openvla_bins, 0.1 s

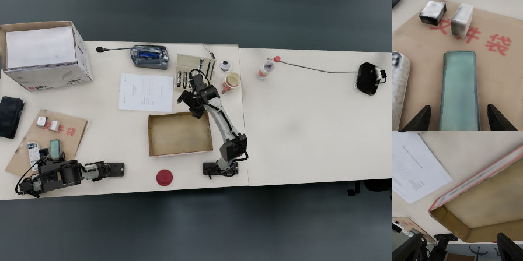R -49 -112 1193, -48 19 86, 72 64 27, 93. L -711 127 1211, -22 -62 75, 97 -16 15, 70. Camera 1331, 14 -15 -98

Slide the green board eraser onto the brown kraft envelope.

128 128 128 128 128 128 255 128 128 128 128 128 128 191
